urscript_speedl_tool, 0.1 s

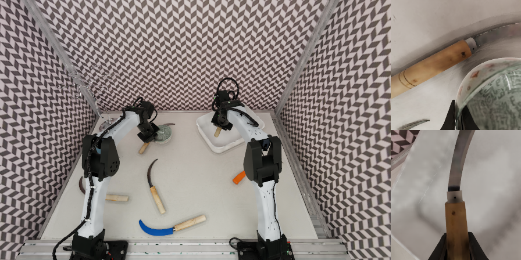R 129 679 582, 1 90 43, 90 18 -40, 23. L -232 752 541, 13 98 12, 70 -18 69, 7. Camera 798, -1 78 63, 100 1 0

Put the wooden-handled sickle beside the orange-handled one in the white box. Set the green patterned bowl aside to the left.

speedl(in_tool([0.005, -0.006, 0.009, 0.00, 0.00, 0.00]), a=5) # right
rq_move(255) # right
speedl(in_tool([0.003, -0.001, 0.009, -0.02, 0.00, 0.02]), a=5) # left
rq_move(255) # left
